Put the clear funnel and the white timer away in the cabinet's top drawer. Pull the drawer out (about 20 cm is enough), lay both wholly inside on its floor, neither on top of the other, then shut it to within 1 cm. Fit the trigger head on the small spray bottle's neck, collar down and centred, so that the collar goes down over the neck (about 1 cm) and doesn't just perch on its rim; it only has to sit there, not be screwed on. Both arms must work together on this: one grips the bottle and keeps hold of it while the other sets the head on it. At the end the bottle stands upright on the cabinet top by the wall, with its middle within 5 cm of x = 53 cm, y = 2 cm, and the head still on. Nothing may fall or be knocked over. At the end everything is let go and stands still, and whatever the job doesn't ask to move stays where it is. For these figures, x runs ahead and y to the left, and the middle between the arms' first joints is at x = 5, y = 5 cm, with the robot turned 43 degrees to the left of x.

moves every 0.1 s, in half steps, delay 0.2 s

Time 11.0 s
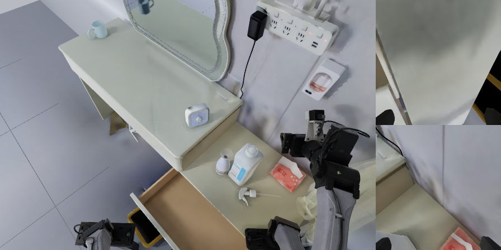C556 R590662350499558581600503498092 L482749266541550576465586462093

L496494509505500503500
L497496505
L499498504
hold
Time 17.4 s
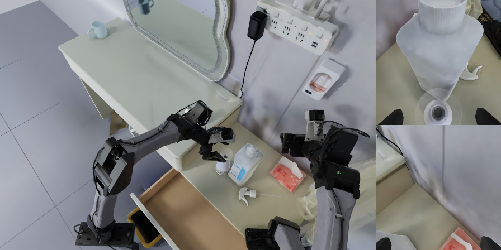C556 R590662350499558581600503498092 L538695349578558477474498404074

L508510498
L503512497
L503512497
L503514495
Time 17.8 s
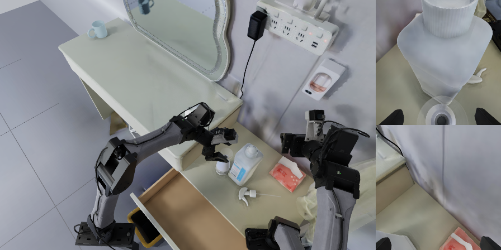C556 R590662350499558581600503498092 L539695349579558479475499403074

L501512496
L501510496
L502504498
hold
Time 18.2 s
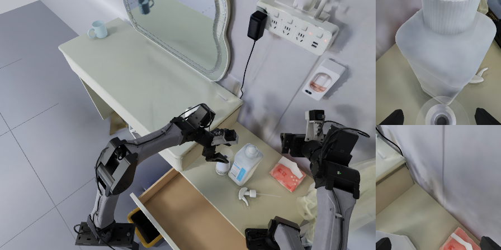C556 R590662350499558581600503498092 L539696349578559479475499403074

hold
hold
hold
hold
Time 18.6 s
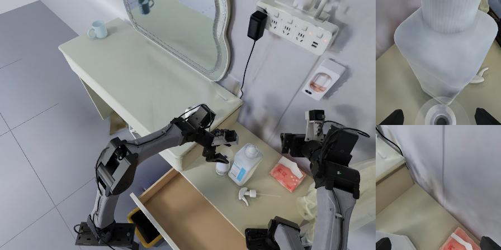C556 R590662350499558581600503498092 L540697349578559480476499403074

L500498498500500500495
L500498498500500500495
L500498500500500500495
L500498500500500500495
L500498500500500500495
L498498500500500500495
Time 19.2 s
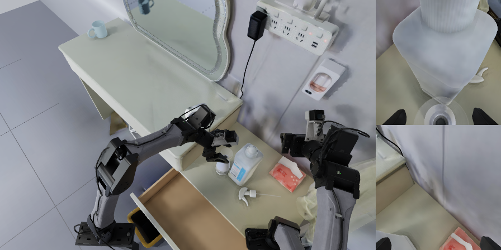C556 R590662350499558581600503498092 L540697348578559480476499403067

L498498500500500500495
L498498500500500500495
L500498500500500500495
L500498500500500500495
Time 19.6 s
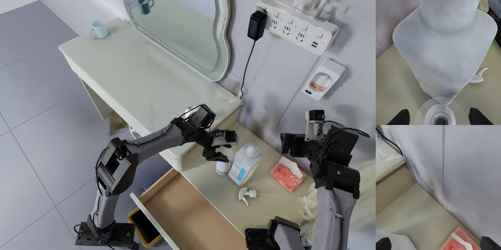C556 R590662350499558581600503498092 L540697348578559480476499403060

L500498500500500500495
L500498500500500500495
L500498500500500500495
L500498500500500500495
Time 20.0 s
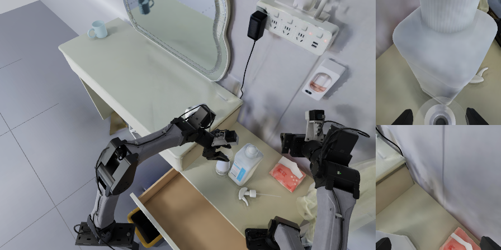C556 R590662350499558581600503498092 L540697348578559480476499403054

L500498500500500500495
L498498500500500500495
L500498500500500500495
L500498500500500500495
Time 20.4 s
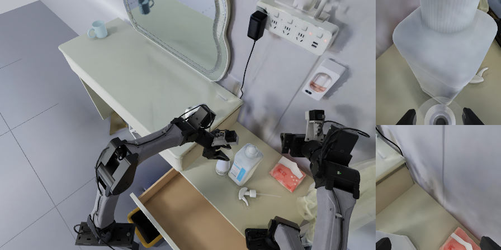C556 R590662350499558581600503498092 L540697348578559480476499403047

L500498500500500500495
L500498500500500500495
L500486500500500500508
L500472500
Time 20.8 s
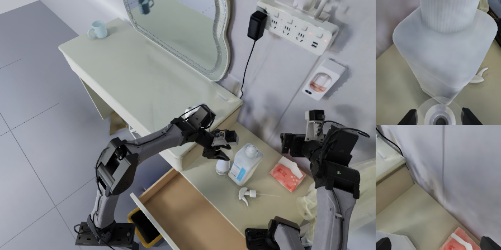C556 R590662350499558581600503498092 L540697348578559480476499403046

L500440500
L500410500
L496392499
L490392492
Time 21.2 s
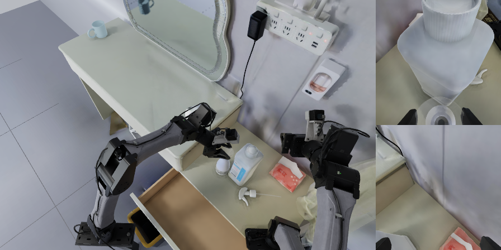C556 R590662350499558581600503498092 L541690349579558480476500403046

L456442469517500523500
L425494449536500541500
L397556425544504560500
L383582412549508569500
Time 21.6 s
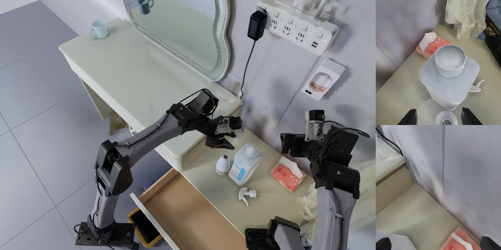C556 R590662350499558581600503498092 L539679348576563485476506403046

L382602416545512572500
L383618426542514575500
L386626434537516572500
L385626438534518570500
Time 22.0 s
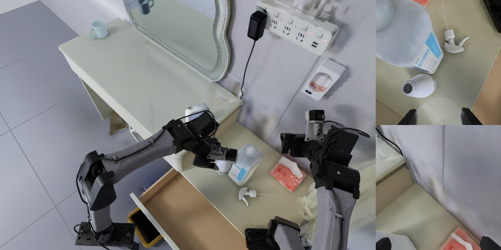C556 R590662350499558581600503498092 L524694331550586495466514407046

L388622441529518565500
L391614447526516560500
L395616454523514554500
L401620461520512551500
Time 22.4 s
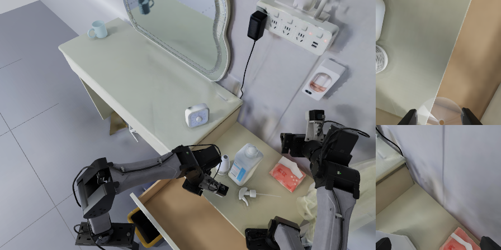C556 R590662350499558581600503498092 L509717319517599502452510413046

L415632470518512545500
L425646476518514541500
L432660483517518537500
L438662488520522532500
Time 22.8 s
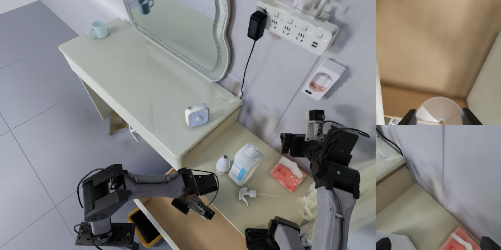C556 R590662350499558581600503498092 L495737310492599507442501418046

L458652497519524522500
L472642502520524516500
L488612509516518507500
L495586513513512501500
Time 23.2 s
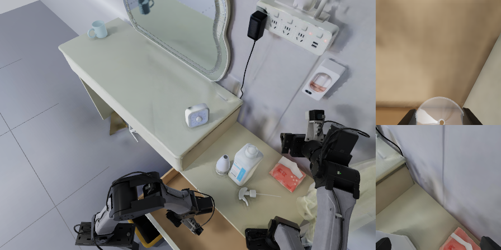C556 R590662350499558581600503498092 L486762306477596514435495424046

L495556513508508500500
L492540512507506503500
L485524507505506505500
L481514506504506507500
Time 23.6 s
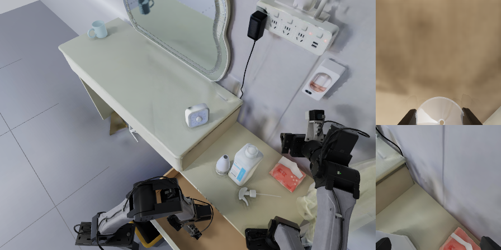C556 R590662350499558581600503498092 L487774307480596518432500426046

L481508506504506507500
L481508506504506507500
L481508506504506507500
L481508506504504507500
L481508504504504507500
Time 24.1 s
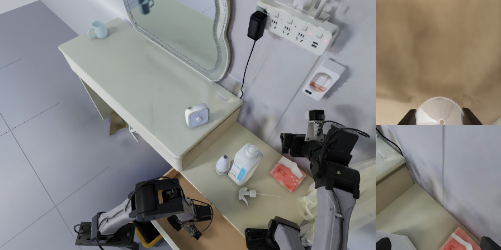C556 R590662350499558581600503498092 L487774307480596519432500427046

L482508504502502508500
L482508502501502506500
L482508502501500506500
L484508502501500506500
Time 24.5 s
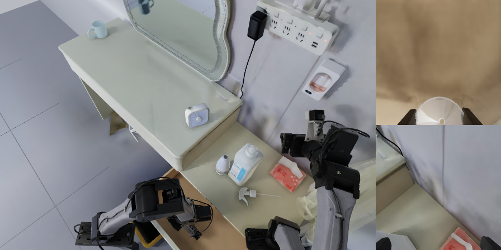C556 R590662350499558581600503498092 L487774307480596520431501428046

L484508500499500506500
L484508500
L484508500
L484508500
L484508500
L484508500
L484508500
L484508500499498506527
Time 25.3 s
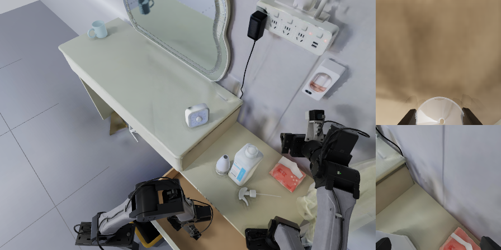C556 R590662350499558581600503498092 L487774308480596521430501429046

L484508500499498506527
L485502497499498504516
L496494499
L498492498
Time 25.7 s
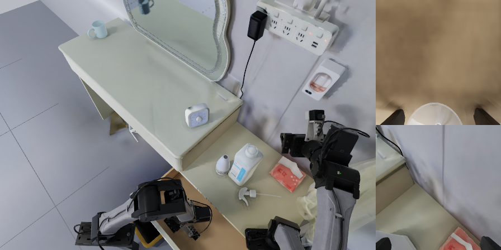C556 R590662350499558581600503498092 L485776308477595521430499429072

L498492498
L501482496
L505470493
L516436488
L525404484
L523364495501478485500
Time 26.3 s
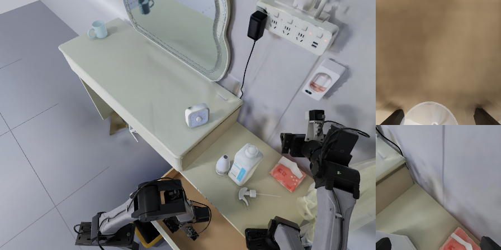C556 R590662350499558581600503498092 L485775307477595521430499429072

L516344509502460475500
L496332526505440466500
L469334536504428464500
L448342541502420465500
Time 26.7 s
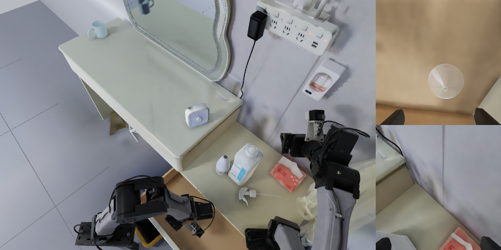C556 R590662350499558581600503498092 L490753309489597523440512421072

L441346538500418465500
L441348538499418461500
L441350540497418460500
L450352548495422458500
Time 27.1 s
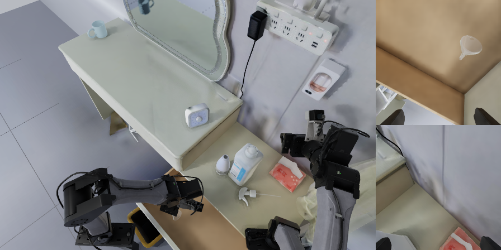C556 R590662350499558581600503498092 L484728319501597526479525406072

L464348557494426454500
L482346572494436448500
L491348578496444446500
L504356589497460443496
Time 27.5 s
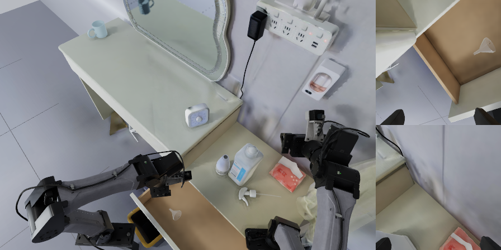C556 R590662350499558581600503498092 L475706331511595529523526406072

L518362596499474441500
L537370607500492436500
L551380616501506434500
L567392622503522432500
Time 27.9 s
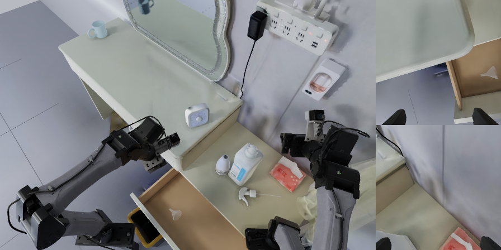C556 R590662350499558581600503498092 L472686348527590534551517415069

L576390628508532426500
L587392620511538422500
L590396609511542422500
L583410575511538432500
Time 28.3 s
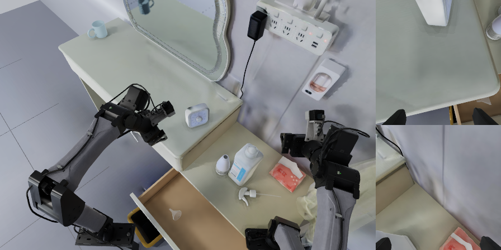C556 R590662350499558581600503498092 L477677369552581528551498414069

L571418551511534442500
L553428525513526458500
L540432515516520470500
L527440512517514478500
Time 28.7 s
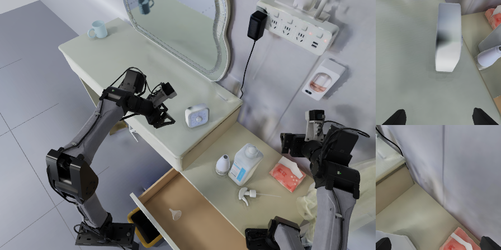C556 R590662350499558581600503498092 L485673378571567519539484410069

L522448514516510482500
L520454514517508484500
L518456516517508484500
L516460515515506486500
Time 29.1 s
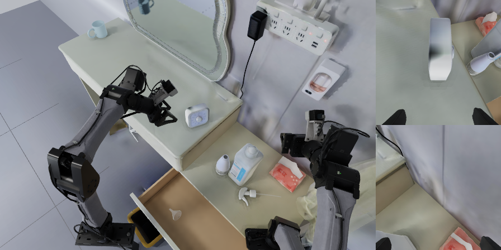C556 R590662350499558581600503498092 L486670378575564518536483408069

L510472510510504491500
L505486505505502495500
hold
hold
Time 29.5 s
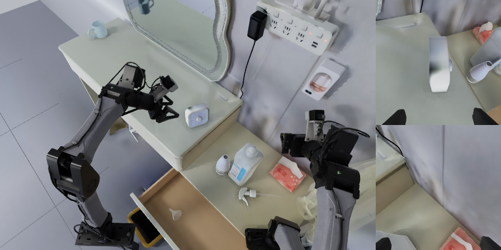C556 R590662350499558581600503498092 L488665379579558520533487406069

L498504500
L498506500
L498506500
L498506500
L500506500
L500504498
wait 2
L506508501
L515514503
L535530508498496502500
L551544515498494502500
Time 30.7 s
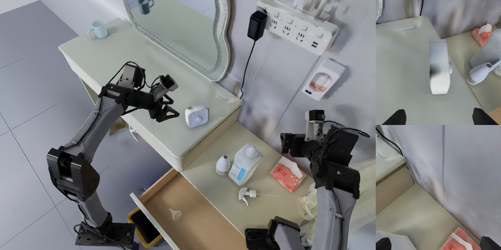C556 R590662350499558581600503498092 L488665380579557520532487406069

L567554515498492502500
L568558519498490502500
L557548524500490502494
L545538527502490500494
